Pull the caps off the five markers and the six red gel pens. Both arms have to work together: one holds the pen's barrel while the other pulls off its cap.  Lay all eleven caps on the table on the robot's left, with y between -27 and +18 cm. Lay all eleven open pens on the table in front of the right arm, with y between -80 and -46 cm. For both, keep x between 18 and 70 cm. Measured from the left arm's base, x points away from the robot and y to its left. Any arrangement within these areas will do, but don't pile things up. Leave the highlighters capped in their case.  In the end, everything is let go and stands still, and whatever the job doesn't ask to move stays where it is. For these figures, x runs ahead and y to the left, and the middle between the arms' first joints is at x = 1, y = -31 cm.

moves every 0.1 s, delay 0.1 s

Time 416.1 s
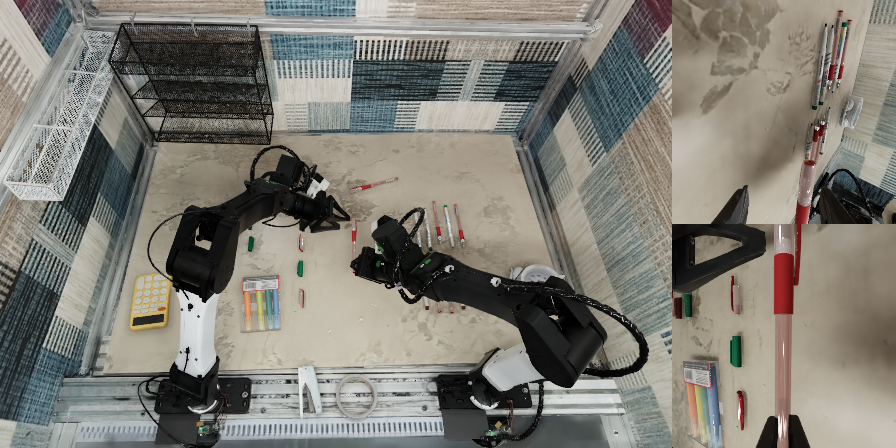C560 R512727351445574539580560499007 L507727381582557498557418505042

L525500509504499499500
L522499509503499499500
L515494510503498498500
L510491512503498498500
L507490510503498498500
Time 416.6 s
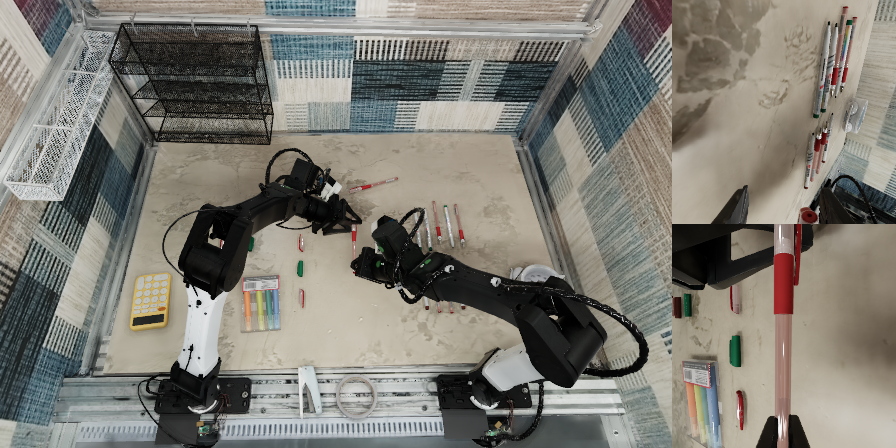C560 R512727351445574539580560499007 L514731381582557497557418504042

L506491509503499499500
L505492508503499499460
L505492507503499499460
L505493507503499499481
R500496502 L502495507502499500492
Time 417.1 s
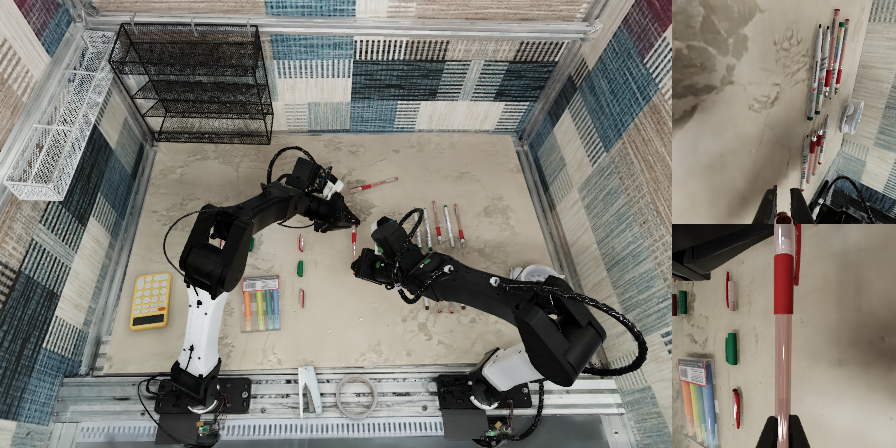C560 R513728351446575538581559499008 L515730382583556498556417503009

R500496502 L501495507502498500492
R499497501 L500496506502498500492
R499497500 L500497505
R499497500 L500497504
R499497500 L499496504
R498497500 L498495503
R498497497499499502494 L498495506502498499492
R499497494498498502494 L499495508503497499492
R499497485494496502494 L499495516505494499492
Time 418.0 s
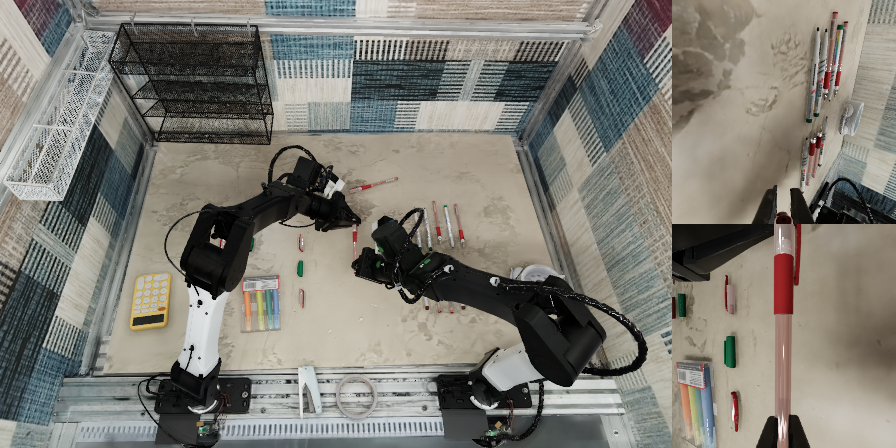C560 R513727351446575539581558499007 L516729382583556498556417502009

R499498477491493502494 L498495524507491499492
R498499466490492501494 L497496534508490500492
R496501456489490501494 L494497544509488501492
R495502449489491501494 L492498551509489501492
R497504454492493501494 L497498540505496500492
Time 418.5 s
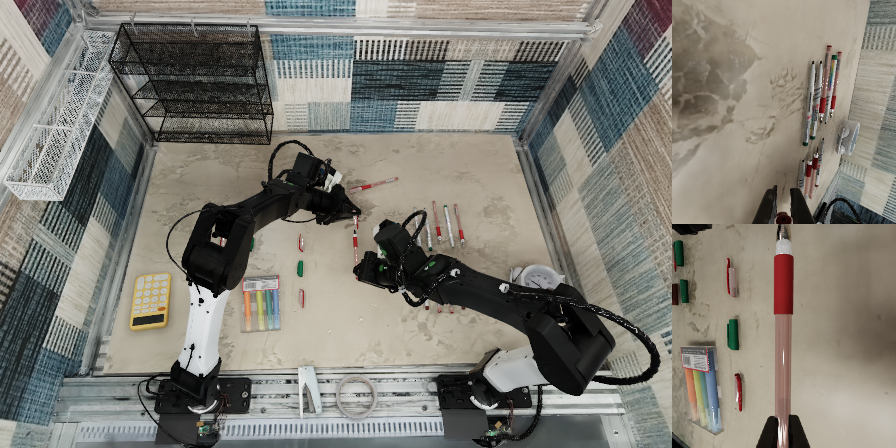C560 R513725345443576533580560500007 L516728392582556510556417503009

R510507466495499496494 L497504524500501504492
R519509473497502492494 L493510514497503509492
R542509484500503486494 L472515500494504518492
R564511492502504481494 L454517490492506526492
R582514498503504477494 L441520475490506531492
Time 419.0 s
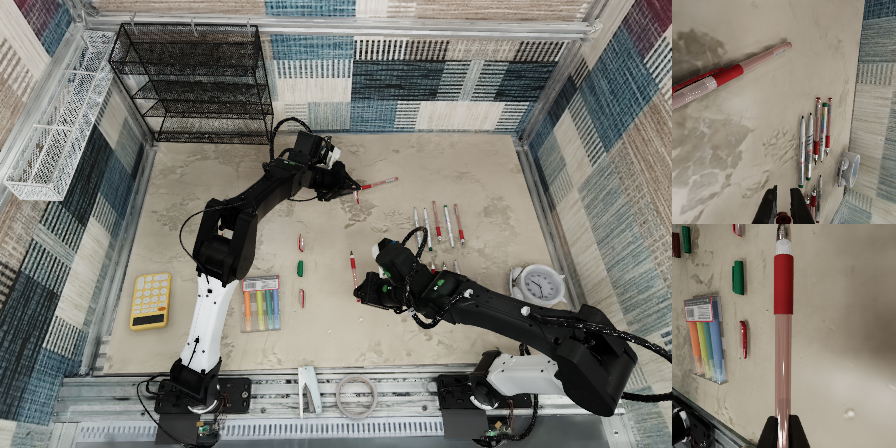C560 R516724332442577527580559502007 L515724406578561517561421500009

R591517500503503473494 L436522464489507534492
R592520498502500471494 L438526450487507536492
R591521495500498470494 L441516443488508536492
R590521493500497470494 L442503443490508534492
R589519491499495471494 L442496443492508534492
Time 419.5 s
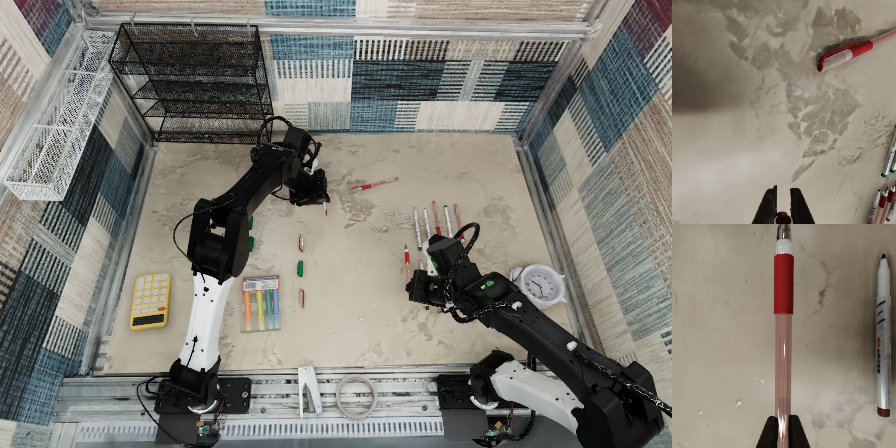C560 R547724336464586538592540496007 L493732399548587510587452505009

R587519490499494471494 L443500445492507534492
R585519489498492472494 L443508445490506534492
R572529489498491474494 L453521451490506530492
R561538489497490476494 L461529456490506527492
R537543491497489482494 L474529467492506518492
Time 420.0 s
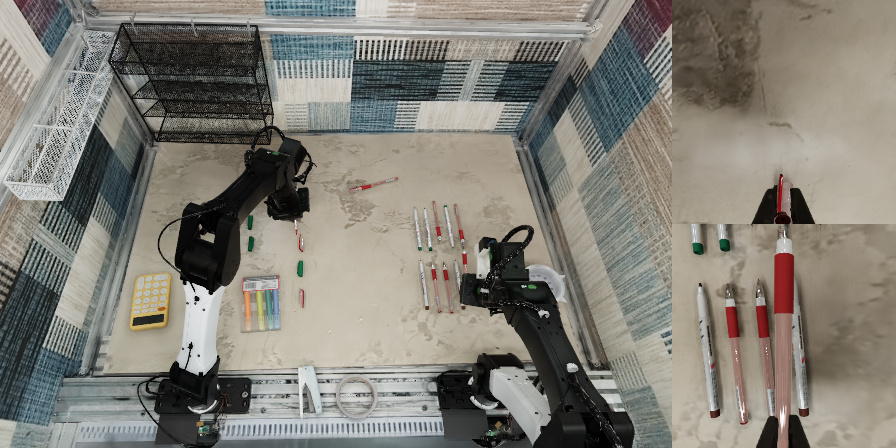C560 R580730336492591540599513491007 L475736386512599504599488505009

R521541497499490488494 L484525477495505511492
R510529503501492492494 L492518485496505505492
R506521505502495495494 L495514486496504503492
R505510505502497496494 L496510485495504502492
R505505503502498496494 L496509482494504502492
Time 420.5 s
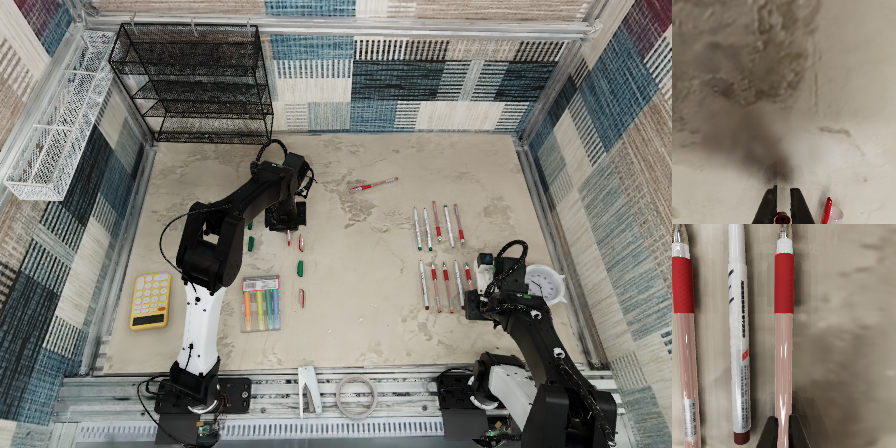C560 R586743334497593538600503500007 L471743383501600504600499505009

R505503501500499497494 L496508480493505502492
R504504497498500497494 L496507480492505502492
R504505496497500497494 L496506480492505502492
R504505495497500497494 L496505479492504502492
R504505495497500498494 L496505481493504502492
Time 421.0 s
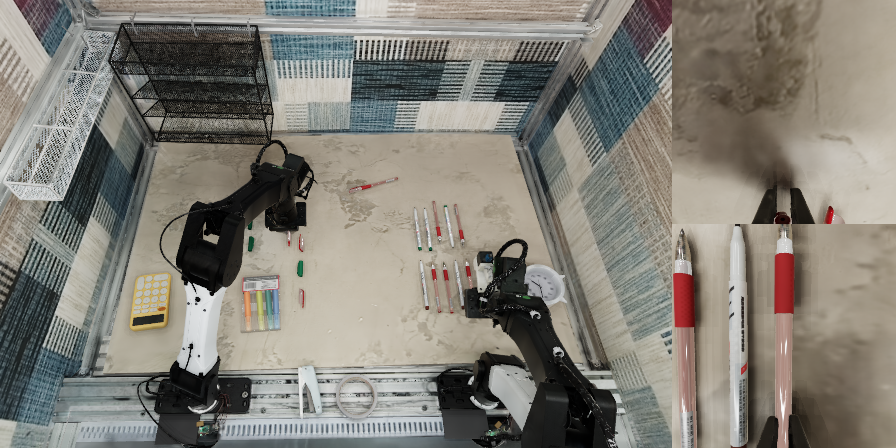C560 R586743335498592540600502501007 L471744383501600504600499504009

R502504496 L498503485494503501492
R501503497 L500499492496502500492
R500502497 L500498496
R500501498 L501497497
L501498500
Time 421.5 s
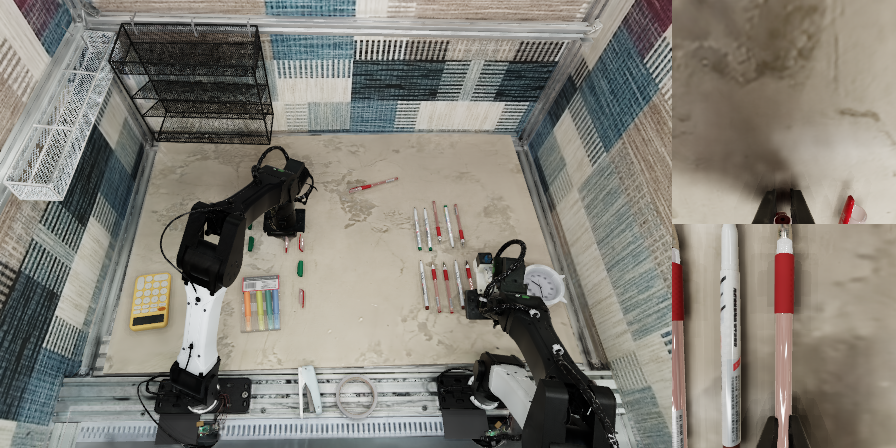C560 R587744334499592538600500501007 L469745379498600499600502501009

L501498501
L502498503
L502498504
L501498504
L501498504
L501498503
L501499503
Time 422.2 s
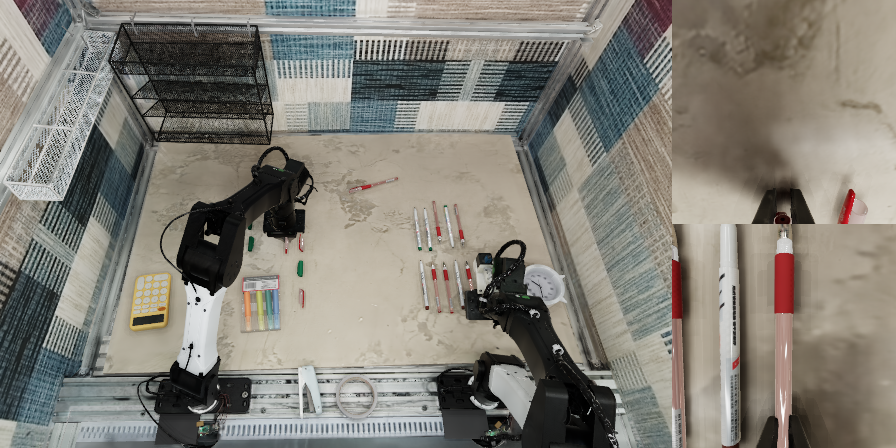C560 R587744334500592538600500501007 L469745379499600497600501500009

L500499503
L500499502
hold
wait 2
R500500500500500500518 L500500500501500500520
R500500500500500500518 L500500500500500500520
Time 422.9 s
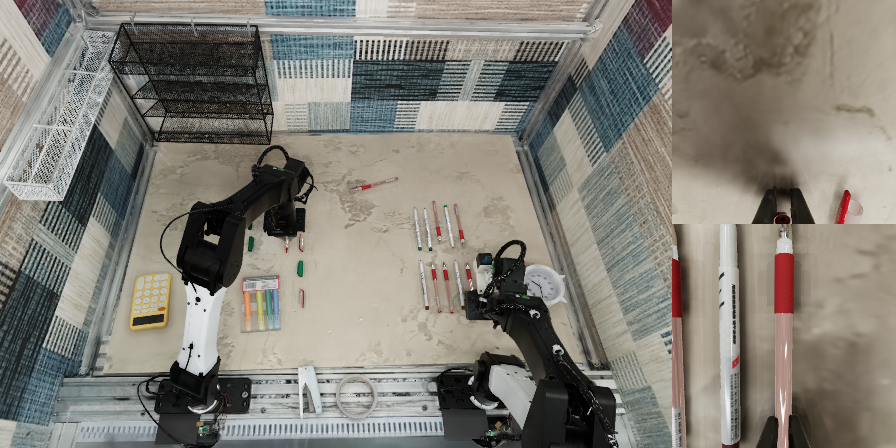C560 R587744334500593538600500501009 L470745379499600498600501500011

R500500500500500500514 L499500500500500500516
hold
hold
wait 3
R500477501 L500488499
R500455501 L500476499501500500500
